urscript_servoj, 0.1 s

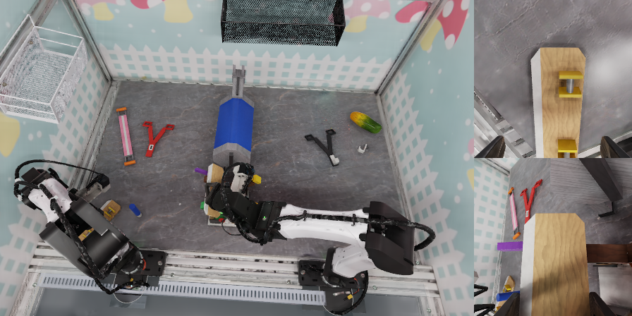R joints 74 84 50 -5 29 76, 190 56 157, 65 52 -55, 1 -73 -68, 56. L joints 55 71 43 -60 7 87, 125 445 65, 12 -4 -99, -53 -85 -3, 77. Camera -145 -12 944, 49 2 -87, 6 -100 1
servoj([1.2905, 1.4593, 0.8735, -0.0840, 0.5092, 1.3248]) # right
rq_move(102) # right
servoj([0.9649, 1.2434, 0.7522, -1.0409, 0.1294, 1.5259]) # left
rq_move(43) # left

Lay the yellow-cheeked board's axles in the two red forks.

rq_move(214) # right
servoj([0.9687, 1.2401, 0.7546, -1.0589, 0.1200, 1.5230]) # left
